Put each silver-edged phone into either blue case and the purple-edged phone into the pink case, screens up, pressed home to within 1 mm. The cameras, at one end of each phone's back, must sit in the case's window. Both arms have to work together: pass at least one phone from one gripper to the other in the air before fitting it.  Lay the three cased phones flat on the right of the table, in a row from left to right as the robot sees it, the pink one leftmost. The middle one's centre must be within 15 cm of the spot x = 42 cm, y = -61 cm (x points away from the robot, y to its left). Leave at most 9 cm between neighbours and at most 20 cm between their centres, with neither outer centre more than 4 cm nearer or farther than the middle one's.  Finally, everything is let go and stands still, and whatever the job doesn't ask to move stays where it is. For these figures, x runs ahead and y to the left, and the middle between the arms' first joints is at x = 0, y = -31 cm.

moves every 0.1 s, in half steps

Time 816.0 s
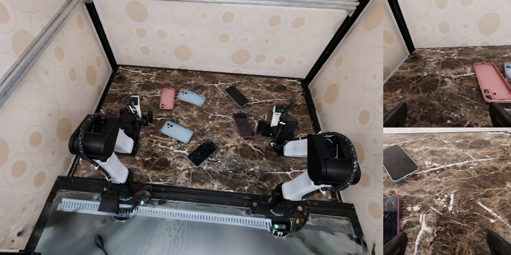C557 R595701385508553584599501490095 L440687399498518598600509500095

R479472510498492500500
R458446522498484500500
R434442539500474500500
R419446553504466500500
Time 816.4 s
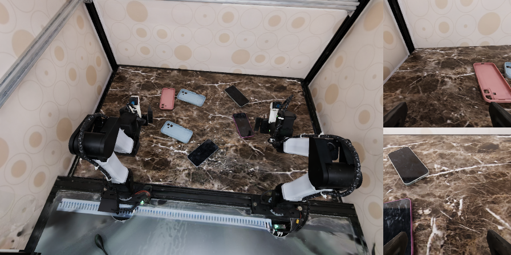C557 R590697389503554584600501496095 L440687399498518598600509500095

R414476547498464500500
R412498543494462499500
R410502546494462499500
R410494548498462500500
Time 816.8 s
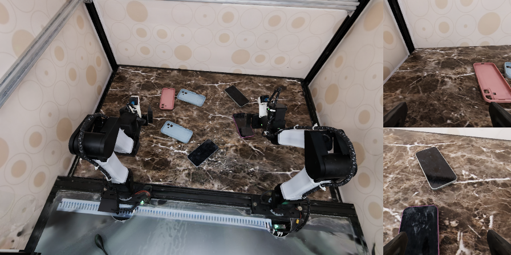C557 R579697394490557581599501512095 L440687399498518598600509500095

R409488550500460500500
R409486550500460500500
R407488550500460500500
R406490548498460500500
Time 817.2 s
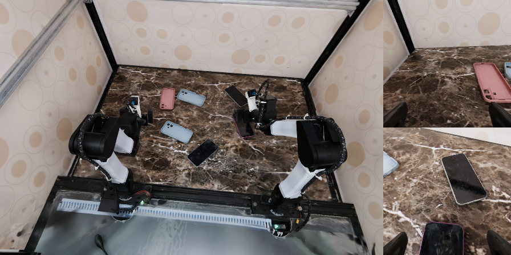C557 R565697403474559577595501531095 L440687399498518598600509500095

R406494544498458500500
R406494542498460498500
R406494540498458498500
R403494538498458498500
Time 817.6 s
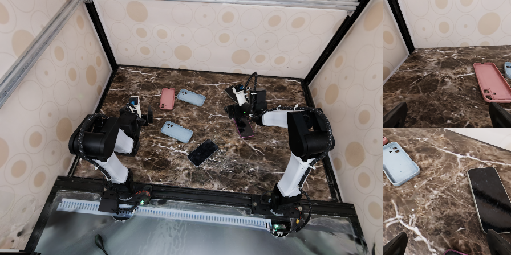C557 R552698410462560570588501548095 L440687399498518598600509500095

R405496538498458500500
R405498536496458498500
R405500534496458498500
R405498532496458498500
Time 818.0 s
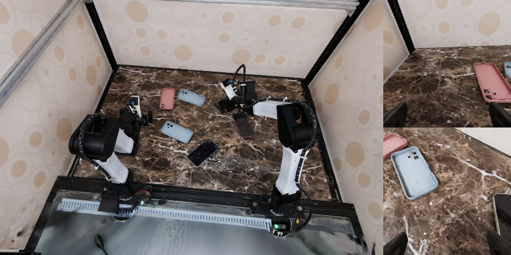C557 R539698418450562561578500563095 L440687399498518598600509500095

R405500530494458499500
R406502528494456499500
R408504526494458499500
R410506520492458497500
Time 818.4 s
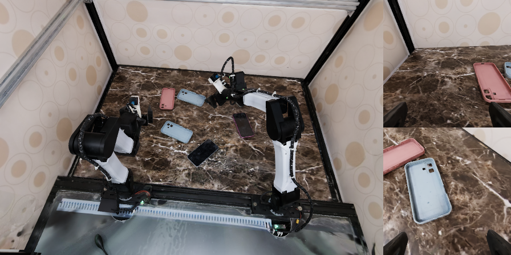C557 R526699427441563551565499576095 L440687399498518598600509500095

R415506513492460497500
R424506508492462497500
R438508500492468499500
R457508490490476499500
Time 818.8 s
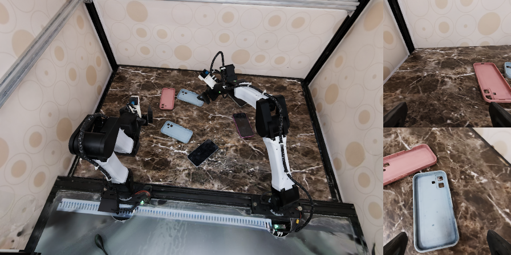C557 R516699432436564542553499584095 L440687399498518598600509500095

R465514488490480499500
R467514487492482501500
R465512494494482503500
R467512491494484503500
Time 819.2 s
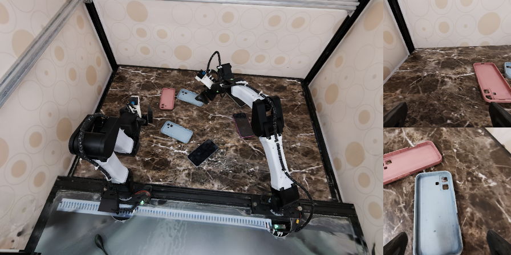C557 R513702433434566537549500587095 L440687399498518598600509500095

R469508491496484502500
R471506491496486502500
R469504491496486502500
R471504493496486502500
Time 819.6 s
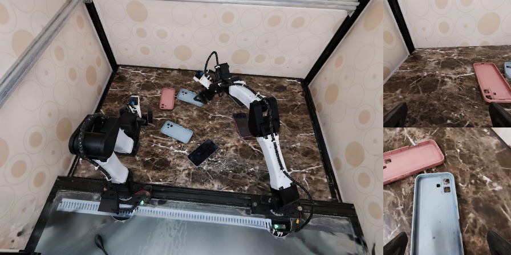C557 R511703434434566535546500589095 L440687399498518598600509500095

R475502489496488502500
R480500486494490503500
R484498484494492505500
R483496488496492504500
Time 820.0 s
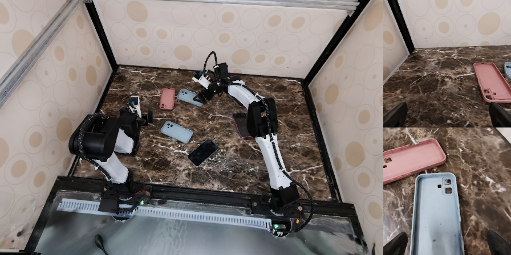C557 R510704434434567533545500590095 L440687399498518598600509500095

R483496488496492504500
R485496488496492504500
R485496490498494504500
R491498491
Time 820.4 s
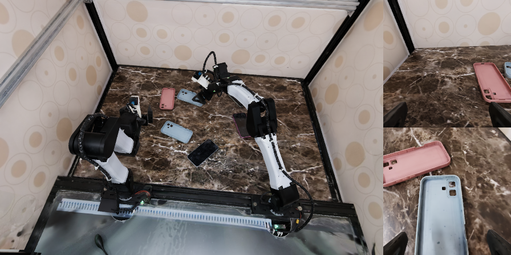C557 R509704433432566531542502591095 L440687399498518598600509500095

R493500495
hold
hold
hold
hold
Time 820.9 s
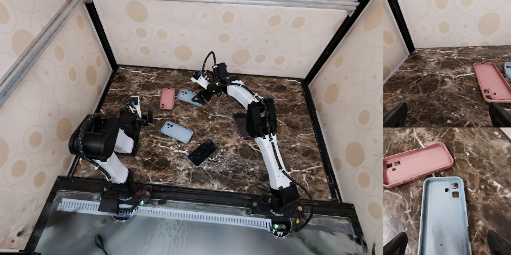C557 R508703432431566530541502591095 L440687399498518598600509500095

R502514498500498500500
R500522498
R498526498502496500500
R498526498
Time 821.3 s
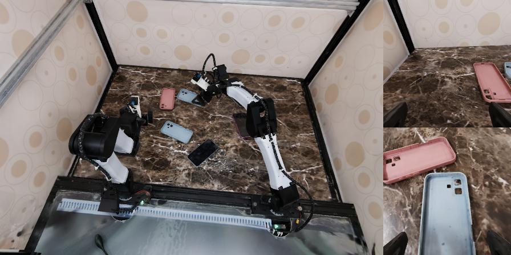C557 R508706431431567529541503591095 L440687399498518598600509500095

R498520500502496502500
R498522500
R498522502
R498526502
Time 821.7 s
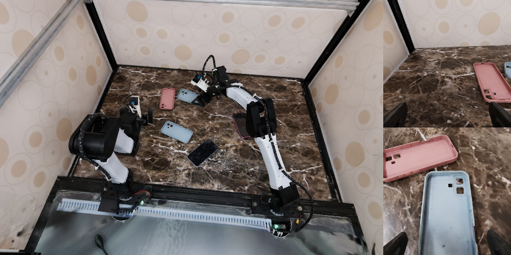C557 R508708431430566528539502592095 L440687399498518598600509500095

R500530502
R500528502
R500520502
R500514502
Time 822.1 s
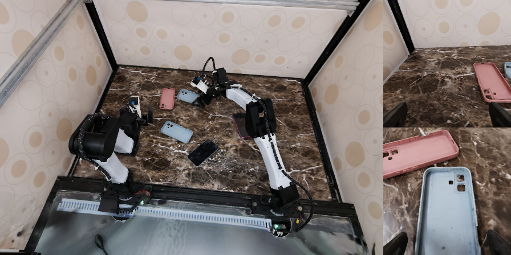C557 R508710431430566528539502592095 L440687399498518598600509500095

R500510502
R500510502
R502510502
R502510502
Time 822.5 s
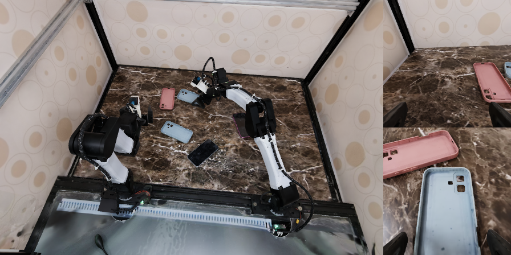C557 R507711431430566528539502592095 L440687399498518598600509500095

R502508500
R502504500
hold
hold
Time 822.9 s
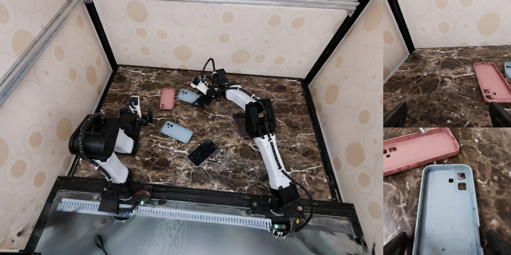C557 R507712431430566528539503592095 L440687399498518598600509500095

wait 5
R500496502
R500492502
R500492502
R500494502
R500494502502500498461 L507502507494500499489
R500494502502500498461 L512506515490500499489
R500494502500500498480 L523508532480498498494
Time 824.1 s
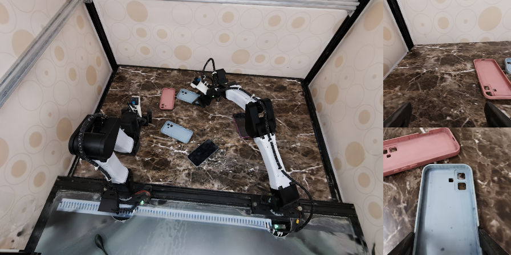C557 R507712431430566528538502592074 L440689400498522597600510500085

R502494502500502498483 L533506547474498497500
R502466502500502498483 L542512558463496494500
R502436504502502500483 L542526558453494495500
R501408506 L542540554443494496500
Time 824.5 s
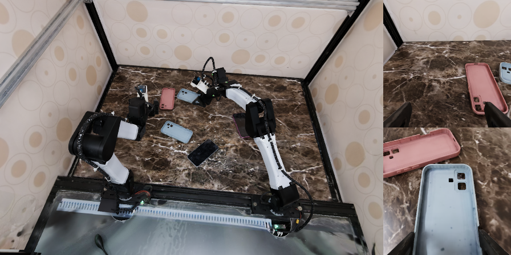C557 R508709431430567527538503592074 L449686411500534594600506498085

R501390506 L541556550437494497500
R502378502 L541570544434494499500
R504378498 L542572538432496499500
R519404486498506498490 L542566536434496499500
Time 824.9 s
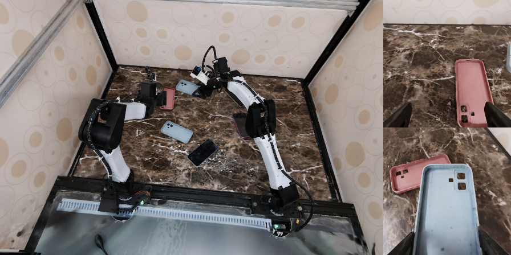C557 R507694433429565529538501592074 L457691422500557582600504497085

R532434479498512498490 L542558534436496499500
R559462464494522497490 L543554530438498499500
R575454464500532498490 L542554522439500498500
R567428491512534503490 L533550505448500499500
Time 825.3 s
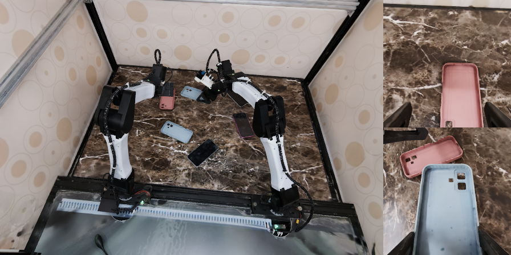C557 R513697423434571524543509590074 L463694432501573568600502497085

R567414505523536506490 L523554494454500499500
R569424505523538506490 L519558488460500500500
R575444490516540502490 L520556496464500500500
R581454489514544503490 L515542492474500499500
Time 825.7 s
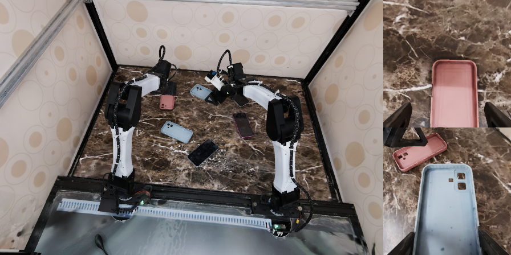C557 R526692418440571537558507581074 L467702436501584554600501497085

R584454493516544502490 L509526487482500500500
R584456491518544502490 L504512481488500499500
R586456491518544502490 L505504487492500499500
R585458489518546502490 L505504491494500499500
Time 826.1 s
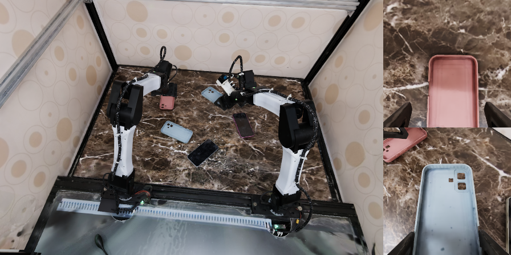C557 R539693413449571548572505569074 L467704434502587550600500496085

R584458491516544502490 L505502491494500501500
R585460489516544502490 L504500496
R589464487516544502490
R589468485516544502490 L500504498
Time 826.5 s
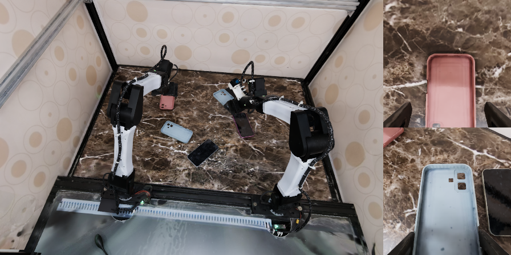C557 R551693407460571557584504554074 L468703434502587549600500496085

R589468485516546502490 L498508498
R589468485516546500490 L498508498
R589468483516544500490
R591470482516544500490
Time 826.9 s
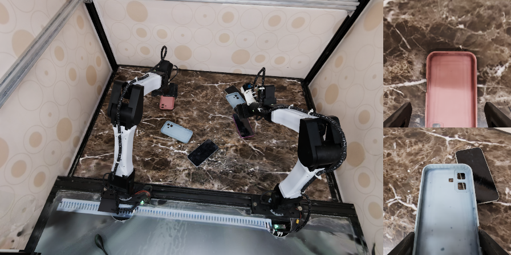C557 R564693401472571564593503537074 L468704433501588548600500496085

R594472480516546500490
R590476478514544501490
R592476478514544501490
R592476478514544499490
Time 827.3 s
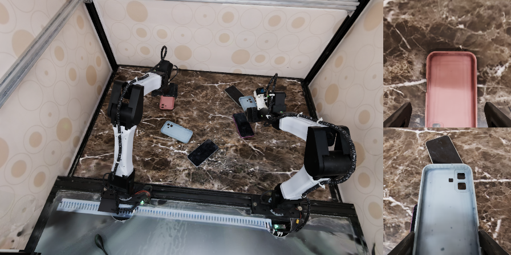C557 R577694396485571569598503519074 L468704433501588548600500496085

R592478476514544499490
R590488474514544499490
R590498474514542499490
R576500480514538499490
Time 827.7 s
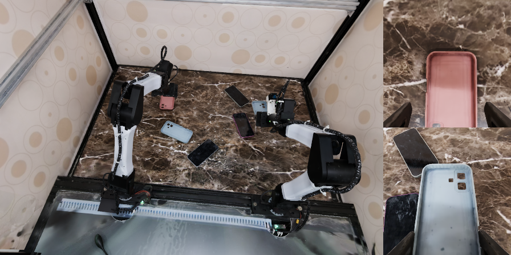C557 R590697389497572570600503501074 L468704433501588548600500496085

R552516493514528497490
R529522505516518496490
R517522512516512496490
R513528513514510497490
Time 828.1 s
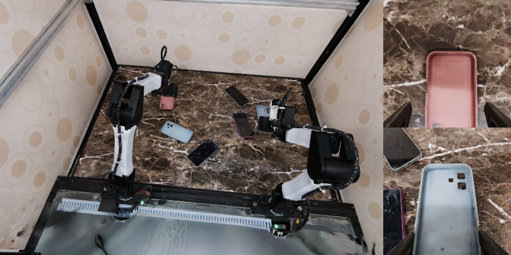C557 R593703388502571570600502495074 L468704433501588548600500496085

R513522513514508497490
R514506515514508499490
R514504515514508499490
R511502513514508497490
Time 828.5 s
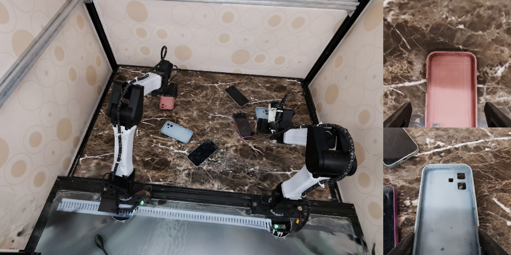C557 R594707388502570571600502495074 L468704433501588548600500496085

R509508509512508497490
R509506505510508497490
R511502507510508499490
R513502507510508499490
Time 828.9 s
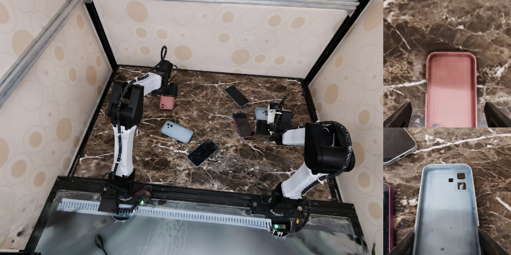C557 R594710389503569572600502494074 L468704434501588548600500496085

R511506507508508499490
R508510503508508497490
R508504503508508497490
R510502501508508497490
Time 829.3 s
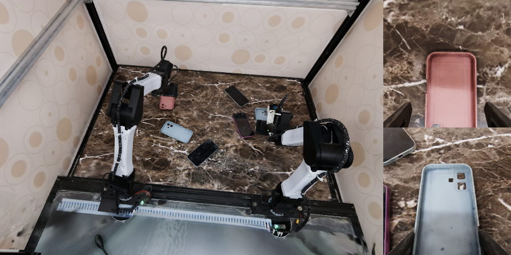C557 R594711389503568573600502494074 L468704434501588548600500496085

R512500499506508499490
R512500499504508500490
R510500499504508500490
R508500499504508498490
